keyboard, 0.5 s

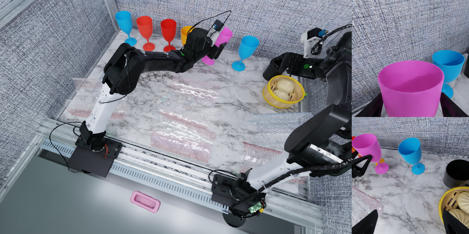R 406 470 454, -27 62 74, 95 31 9, 89. L 191 511 641, 68 13 72, 70 17 -70, 74. Camera 710, 0 90 44, 100 0 0

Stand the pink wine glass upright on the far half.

R> r1 L> a1 f24 w14 i2 q3 l7 x11
